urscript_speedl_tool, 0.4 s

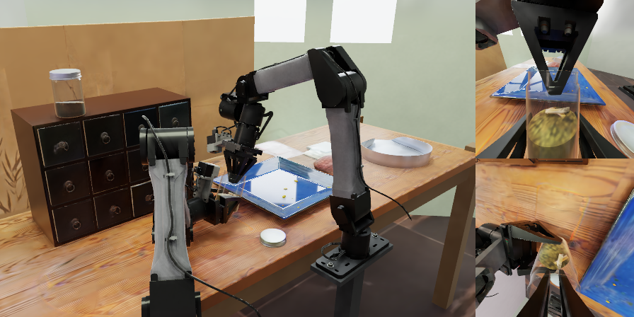R -9 445 986, -28 92 -28, 57 40 72, 15. L -25 490 968, 71 2 71, 71 -2 -71, 63. Camera 559, 0 37 93, 100 0 0

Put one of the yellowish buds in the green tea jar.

speedl(in_tool([-0.003, 0.001, -0.064, 0.00, -0.01, 0.00]), a=5) # right
rq_move(212) # right
speedl(in_tool([0.000, 0.000, 0.000, 0.00, 0.00, 0.00]), a=5) # left
rq_move(193) # left
